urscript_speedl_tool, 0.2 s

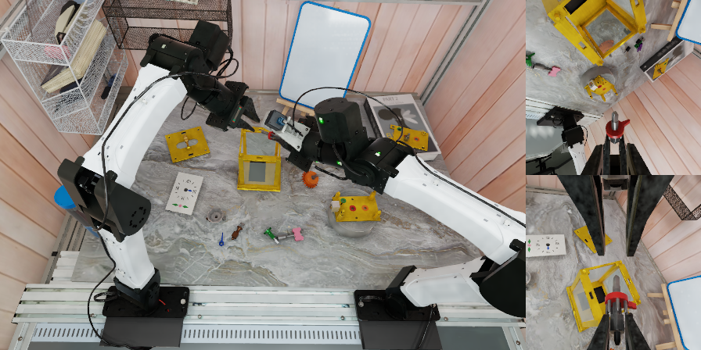R 53 546 448, -61 50 61, 43 -44 79, 10. L -11 527 471, 62 77 10, 42 -44 79, 19. Camera 839, 2 84 54, 100 -2 0

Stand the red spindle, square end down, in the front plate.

speedl(in_tool([-0.124, -0.010, -0.061, 0.14, -0.68, -0.37]), a=5) # right
rq_move(255) # right
speedl(in_tool([0.000, 0.000, 0.000, 0.01, -0.01, 0.00]), a=5) # left
rq_move(199) # left
